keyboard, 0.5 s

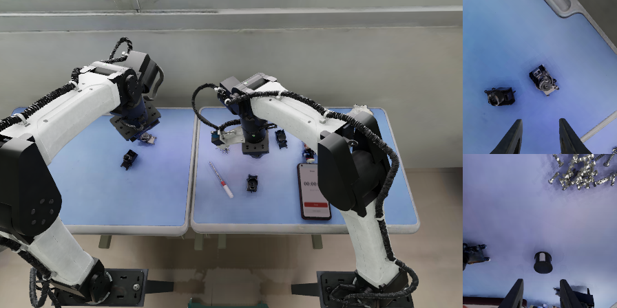R 70 670 350, 15 99 0, 2 0 100, 36. L -244 612 377, -18 97 18, 72 0 70, 37. Camera 703, 0 89 45, 100 0 0

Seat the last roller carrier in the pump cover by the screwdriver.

R> a3 f1 w5 j16
